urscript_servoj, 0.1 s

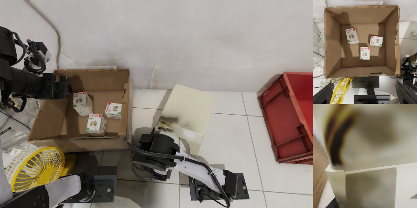R joints 70 154 43 80 82 47, 263 -27 93, 97 -23 -8, -24 -93 -27, 48. L joints 13 76 98 -86 6 12, 266 304 465, 45 0 -89, -1 -100 -1, 92. Camera -20 2 882, 49 -2 -87, -2 -100 1
servoj([1.2191, 2.6923, 0.7451, 1.3928, 1.4383, 0.8171]) # right
rq_move(122) # right
servoj([0.2233, 1.3346, 1.7098, -1.4952, 0.1076, 0.2145]) # left
rq_move(0) # left

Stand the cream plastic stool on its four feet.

servoj([1.2406, 2.7867, 0.7348, 1.3895, 1.4611, 0.8555]) # right
rq_move(224) # right
